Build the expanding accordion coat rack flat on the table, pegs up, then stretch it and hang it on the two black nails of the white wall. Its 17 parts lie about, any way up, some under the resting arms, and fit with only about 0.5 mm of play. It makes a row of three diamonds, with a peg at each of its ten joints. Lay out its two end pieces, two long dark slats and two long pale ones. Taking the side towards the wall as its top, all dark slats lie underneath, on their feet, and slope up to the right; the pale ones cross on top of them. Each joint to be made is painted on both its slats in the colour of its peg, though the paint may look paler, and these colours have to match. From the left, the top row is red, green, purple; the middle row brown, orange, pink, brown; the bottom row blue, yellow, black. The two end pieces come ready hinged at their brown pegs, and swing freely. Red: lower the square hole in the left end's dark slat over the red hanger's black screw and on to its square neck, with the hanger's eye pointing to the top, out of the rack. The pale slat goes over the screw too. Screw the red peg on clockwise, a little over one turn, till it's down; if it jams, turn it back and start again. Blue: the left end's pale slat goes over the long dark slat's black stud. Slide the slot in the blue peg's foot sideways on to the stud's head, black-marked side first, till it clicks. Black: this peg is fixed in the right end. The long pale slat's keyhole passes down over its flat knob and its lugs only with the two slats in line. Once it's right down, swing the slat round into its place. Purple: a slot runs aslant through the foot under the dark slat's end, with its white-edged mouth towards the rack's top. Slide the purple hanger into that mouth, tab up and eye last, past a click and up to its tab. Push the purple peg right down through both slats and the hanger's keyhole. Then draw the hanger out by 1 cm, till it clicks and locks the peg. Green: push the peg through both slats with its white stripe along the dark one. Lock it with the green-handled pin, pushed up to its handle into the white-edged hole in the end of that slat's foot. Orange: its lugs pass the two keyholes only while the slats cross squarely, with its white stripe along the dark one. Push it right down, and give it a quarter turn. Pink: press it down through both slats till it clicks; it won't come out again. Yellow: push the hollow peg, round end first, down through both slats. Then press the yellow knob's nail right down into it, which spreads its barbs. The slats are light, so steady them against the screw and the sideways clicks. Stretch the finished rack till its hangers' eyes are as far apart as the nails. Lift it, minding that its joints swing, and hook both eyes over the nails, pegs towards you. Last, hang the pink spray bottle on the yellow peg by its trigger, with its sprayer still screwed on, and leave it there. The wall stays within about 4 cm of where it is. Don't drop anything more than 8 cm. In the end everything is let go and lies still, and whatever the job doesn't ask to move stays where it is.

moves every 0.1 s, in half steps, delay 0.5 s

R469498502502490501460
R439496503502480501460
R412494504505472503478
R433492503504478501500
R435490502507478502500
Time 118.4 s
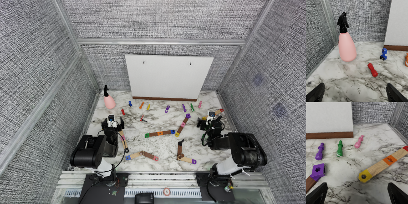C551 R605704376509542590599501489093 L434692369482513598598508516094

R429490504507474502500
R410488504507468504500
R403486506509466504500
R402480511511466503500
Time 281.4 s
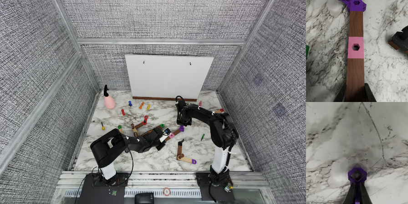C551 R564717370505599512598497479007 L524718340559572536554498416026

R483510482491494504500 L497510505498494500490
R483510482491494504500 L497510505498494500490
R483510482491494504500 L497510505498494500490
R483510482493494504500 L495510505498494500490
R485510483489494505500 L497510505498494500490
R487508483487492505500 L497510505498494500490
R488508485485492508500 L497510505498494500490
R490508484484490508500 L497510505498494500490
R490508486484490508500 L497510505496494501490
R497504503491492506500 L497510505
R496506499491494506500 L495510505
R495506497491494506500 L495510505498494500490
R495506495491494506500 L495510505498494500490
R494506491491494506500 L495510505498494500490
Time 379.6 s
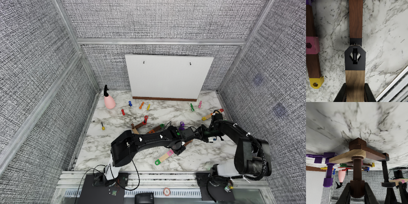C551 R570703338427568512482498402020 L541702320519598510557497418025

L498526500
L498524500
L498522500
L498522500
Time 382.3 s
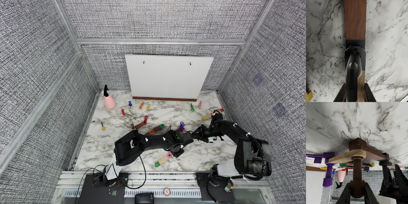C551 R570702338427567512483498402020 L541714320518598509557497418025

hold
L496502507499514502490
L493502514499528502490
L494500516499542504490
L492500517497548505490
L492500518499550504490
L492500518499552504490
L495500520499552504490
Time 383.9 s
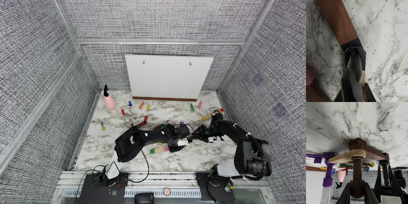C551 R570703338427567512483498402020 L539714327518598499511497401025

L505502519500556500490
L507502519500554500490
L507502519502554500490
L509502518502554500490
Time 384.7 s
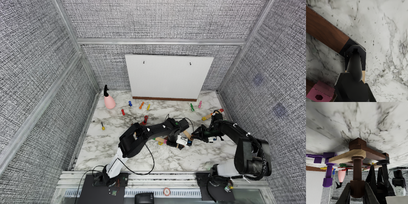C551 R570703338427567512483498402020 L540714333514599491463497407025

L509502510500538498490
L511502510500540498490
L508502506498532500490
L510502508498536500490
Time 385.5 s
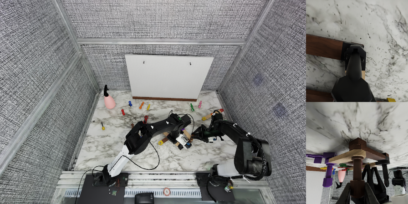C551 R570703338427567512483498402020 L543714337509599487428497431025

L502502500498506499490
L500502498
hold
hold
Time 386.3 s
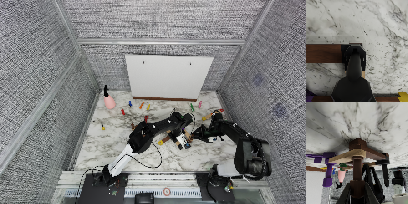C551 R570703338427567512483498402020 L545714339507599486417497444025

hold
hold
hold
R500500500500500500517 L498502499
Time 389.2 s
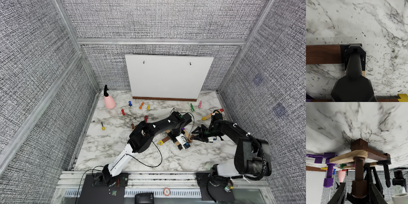C551 R570703338427568512482499402035 L543716338505598481417494444047

L514486498
L505494497
L503494497
L503494497
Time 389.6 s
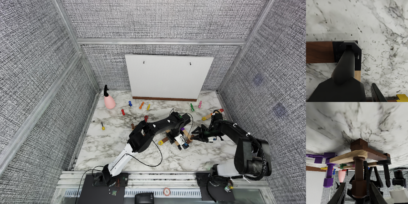C551 R570703338427568512482499402035 L543716339506598482417494444048

L503494497
L503494497
L503494497
L503494497
L501496498
L502496500
L502496500
L502496500
L502496500
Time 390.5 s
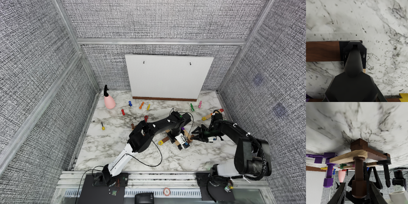C551 R570703338427568512482499402035 L544715339507598483417496444048

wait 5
R512476499500500500515 L497470503
R524452496500500500515 L495444505
R538430505503500495508 L489418507500498500500
R551416512508498492500 L477408506499496502500
R560442524511490479500 L459428510499482502500
R568472532510484468500 L445448520498468500500
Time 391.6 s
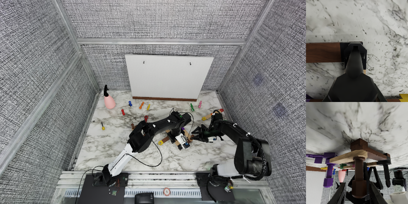C551 R569703338427568511483498402042 L545715339508598483417497444048

R553496523505486472500 L448474522497468503500
R557516531504484468500 L451496535500462498500
R566522539507484463500 L455512542501458496500
R557518539508486467500 L463518534501464496500
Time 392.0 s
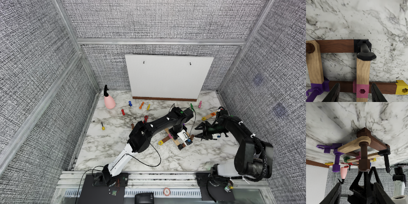C551 R576691342429569515482503402050 L547701341513598486417503444048

R564520550511486464500 L469508547506462490500
R570522554512484460500 L468506554509458487500
R562520550511488464500 L472508544506464490500
R568520557513486462500 L468506552507460488500
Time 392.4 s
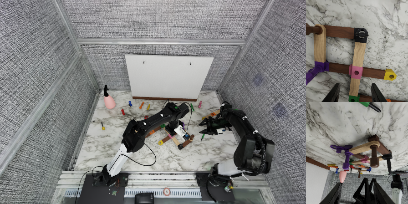C551 R583691347438577513490508401050 L538697344515598488427503432048

R572522562512484458500 L465508556507456488500
R562518558509486465500 L470510545506464490500
R567520561511484462500 L467508550507462488500
R574520562510484458500 L466508554509460485500
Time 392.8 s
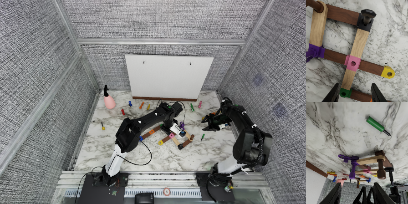C551 R589693352447584512497512401050 L533698348520598492438506422048

R566516555509486463500 L468510545506464490500
R571518560508484461500 L466506552507462488500
R576520563508484457500 L465508556509458485500
R568516557507486461500 L466510546505464488500
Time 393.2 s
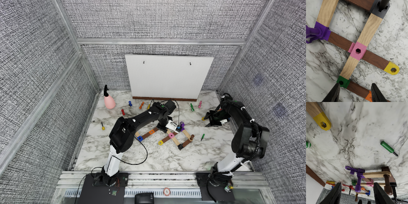C551 R597696360461591513506516402050 L528698354527596499454512412048

R571518560506486459500 L464508553507462486500
R577518565505484455500 L463506557508458483500
R567514559505486462500 L466508546507464486500
R570516563504486458500 L463506551507462486500
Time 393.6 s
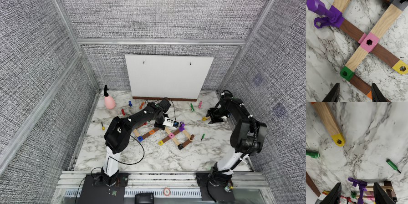C551 R605698368474596513516518403050 L522699359532595505470516406048

R575516566503484456500 L465504556508460483500
R567512561504486460500 L467506548507464486500
R572516564502486458500 L461506551506462484500
R577516565501486454500 L461504556508460482500
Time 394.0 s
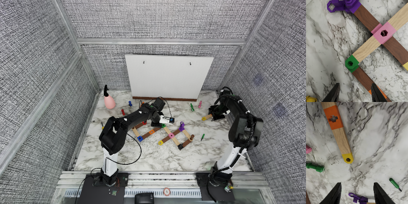C551 R614701376488598513524516404050 L516700365536592513487518403048

R569512561500488459500 L465504548508464483500
R574514562499488457500 L464504553508462482500
R578512565496488453500 L462502555509460479500
R571508560498488459500 L465502550508466482500
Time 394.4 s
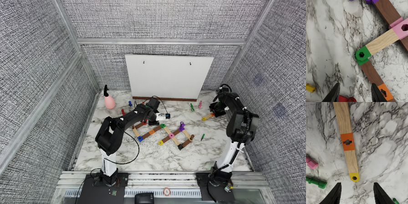C551 R621703383502599513532512406050 L512700370539590521504521402048

R552506540498492468500 L458500554509462479500
R534502518498496478500 L457500558511458477500
R526498512500498484500 L450502564512452474500
R522498513503498487500 L446500570513450472500
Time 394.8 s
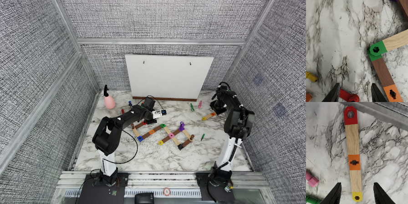C551 R630706392517598513539505408050 L506701375542586529521522405048

R522498513503500487500 L445496574515450469500
R522500513503500489500 L443494575515450469500
R518500512502500491500 L443494576516450467500
R513502509500500494500 L443498575516450467500
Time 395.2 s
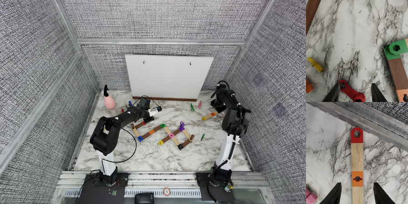C551 R634707395525596512543500410050 L500703381543582538540521411048

R508502506 L440508573514450467500
R505502503 L438516574514450467500
L441528569512454468500
L443536560510458473500
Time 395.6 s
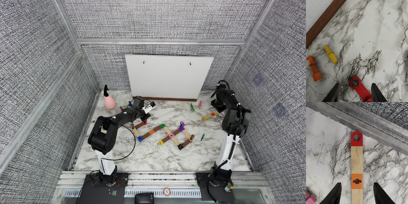C551 R635706396528595513543499410050 L492702390543574551561517423048

L449536552509462477500
L460526539508472483500
L465524534507474486500
L464528530507476488500
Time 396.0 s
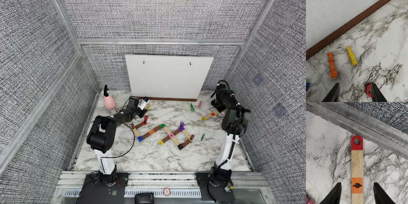C551 R636706397530594513543498410050 L485701399542564565578511438048

L462534528506476490500
L461538524504478491500
L460536523502478493500
L462534522504478493500
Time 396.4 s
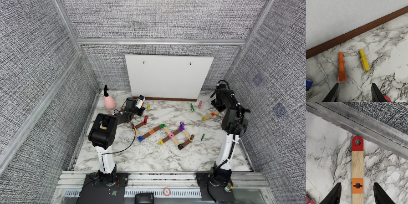C551 R636706397530594513543499410050 L481703404541557571585504448048

L462534522504478493500
L465536517503480495500
L468534512501484498500
L471532509500486498500
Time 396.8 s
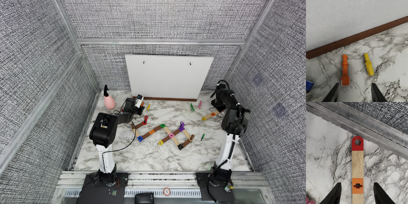C551 R636706397530594513543498410050 L480704406540554574588500452048

L473530509500488500500
L473532507498488500500
L473532507498488500500
L476530504498490500500
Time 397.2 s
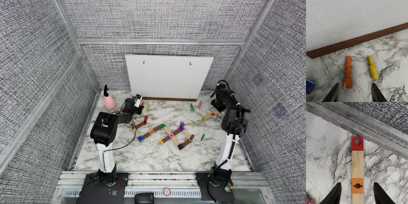C551 R636706397530594513543498410050 L478705408539551577590498456048

L484518502500492502500
L495502503
L499494504
L502494501
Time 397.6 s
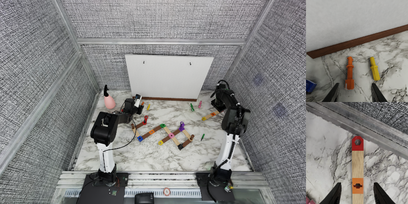C551 R636706397530594513543498410050 L477706409537551578591497459048

L504498501
L504500499
hold
hold
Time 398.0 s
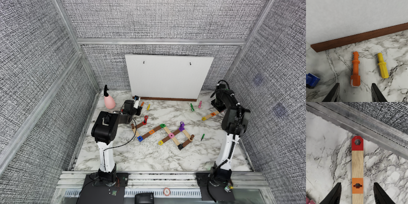C551 R636706397530594513543498410050 L474709409533551579593498462048

R502520501500500500494 L502518501502506500493
R505536503500500500494 L503534503504510499493
R505546503 L503542505504512499493
R504552501 L505540505504510499500
R504548501 L508524506504510499500
R505538503 L510512508506508499500
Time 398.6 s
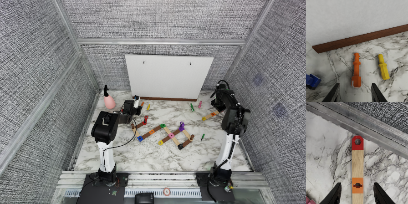C551 R636707397530595513543498410049 L474708409533551579593498462047

R507530502 L510508508506508499500
R506526500 L510504508504506499500
R506526499 L511504510504506499500
R507530496 L511504512504506499500
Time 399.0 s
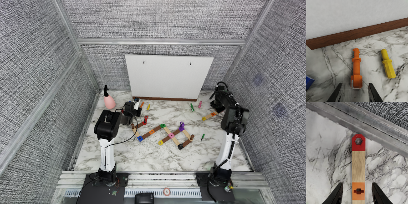C551 R636713398530595512543498410045 L474716410535551579592498460039

R507532496 L512504514504506499500
R507528494 L512500514504506499500
R507520494 L511498510504506499500
R506516492 L510498506502506500500
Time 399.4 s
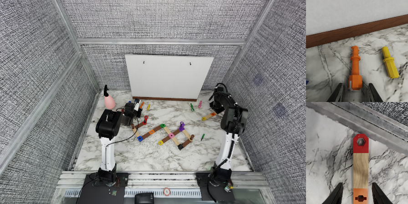C551 R637715399530594514544499410045 L475718410536550578591497460039

R507512494 L509498504502506500500
R506512492 L509498504
R506512492 L509498504
R504510493 L507498502
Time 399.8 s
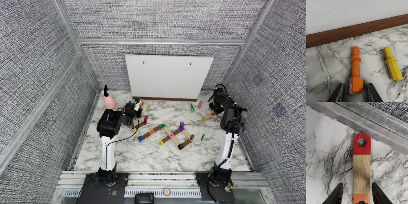C551 R637718399530594514543499410045 L475719411536549579591498460039

R501506496 L504498501
hold
hold
hold
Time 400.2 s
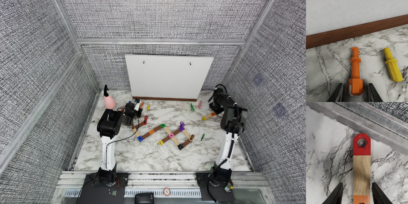C551 R637719399530594513543499410045 L476719412537549579591498459039

hold
hold
R500498500500500500491 L500500500500500500491
R500498500500500500491 L500500500500500500491
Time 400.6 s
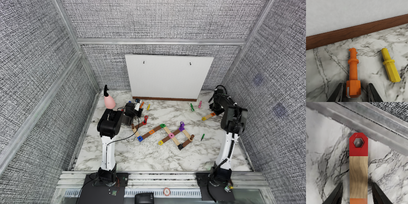C551 R638719398530595513544498410045 L476719412539549578590498457039

R500498500500500500482 L500500500500500500482
R500498500500500500482 L500500500500500500482
R500498500500500500482 L500500500500500500484
R500498500500500500484 L500500500500500500486
R500498500500500500491 L500500500500500500491
R500498500500500500491 L500500500500500500491
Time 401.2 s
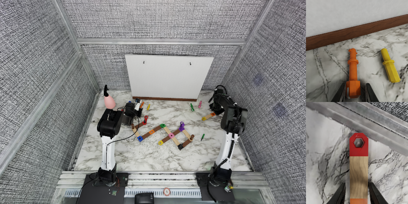C551 R638719398530595513544499410033 L476719412539549578590498457027

R500498500500500500491 L500500500500500500491
hold
hold
hold
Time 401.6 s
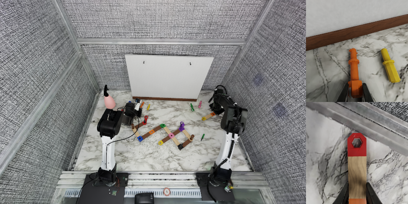C551 R638719398530595513544499410025 L476719412539549578590498457020

R500472500 L500472500
R500446500 L500446500
R498416500502498500490 L497436495493496496490
R501394504504496499490 L493428487487490489490
R500390500504496499490 L491428488486488485490
R480384495504484499490 L485440483480484480490
R462384489504474499490 L481452476474482478490
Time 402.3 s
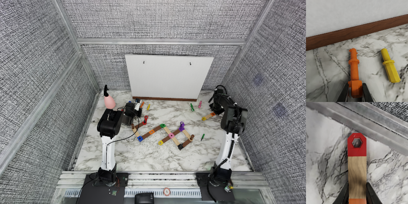C551 R637718397530595512544497410025 L476719412539549578590498457020

R455396487504470499490 L479462474474482480490
R436418485506468500490 L477460475476480479490
R417442484506466500490 L479458474476480479490
R405462477504466501490 L478456472476480477490
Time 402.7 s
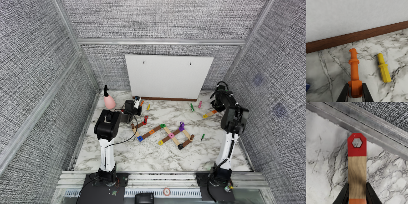C551 R638708398529595512546497411025 L476712411538553576591491460020

R403468484506466500490 L478454472476480477490
R408468488510466499490 L476454471476478477490
R413466491513468501490 L478456471476478477490
R413464489513468501490 L477458469476478477490
